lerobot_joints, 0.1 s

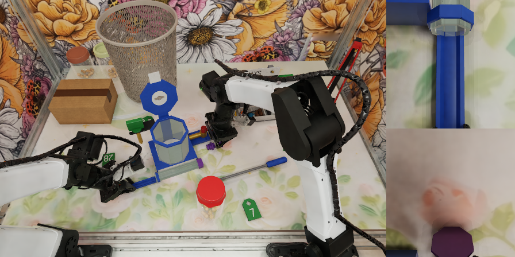R joints 31 124 92 -57 -7 99, 344 -77 32, -4 12 -99, -93 -36 -1, 36. L joints -11 75 23 -20 27 55, 198 186 15, 18 -50 -85, -94 -33 0, 20. Camera -123 -23 721, 60 3 -80, 0 -100 -3
{"right_j1.pos": 30.9, "right_j2.pos": 123.7, "right_j3.pos": 91.9, "right_j4.pos": -57.0, "right_j5.pos": -7.5, "right_j6.pos": 99.3, "right_grip.pos": 37, "left_j1.pos": -11.4, "left_j2.pos": 75.4, "left_j3.pos": 22.8, "left_j4.pos": -19.9, "left_j5.pos": 26.7, "left_j6.pos": 54.9, "left_grip.pos": 21}

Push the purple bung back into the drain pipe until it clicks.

{"right_j1.pos": 30.8, "right_j2.pos": 123.8, "right_j3.pos": 89.6, "right_j4.pos": -54.2, "right_j5.pos": -7.8, "right_j6.pos": 99.5, "right_grip.pos": 37, "left_j1.pos": -11.4, "left_j2.pos": 75.4, "left_j3.pos": 22.8, "left_j4.pos": -20.0, "left_j5.pos": 26.7, "left_j6.pos": 54.9, "left_grip.pos": 18}
